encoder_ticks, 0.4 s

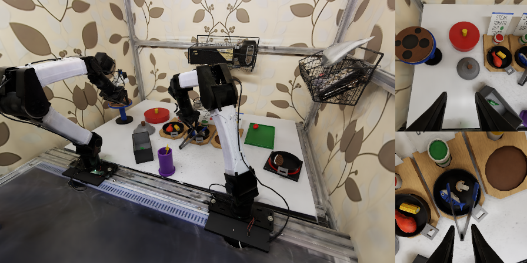R joints 49 123 104 -67 18 72, 324 -11 94, 29 -13 -95, -40 -92 0, 28. L joints 6 56 55 -55 4 6, 256 322 200, 57 -1 -82, -2 -100 0, 52. Camera -390 -300 533, 80 29 -52, 34 -94 0
2610,3443,3231,1291,2252,2867,28,2119,2681,2677,1424,2099,2122,52

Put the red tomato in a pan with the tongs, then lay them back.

2617,3429,3222,1298,2263,2872,28,2119,2681,2677,1424,2099,2122,52
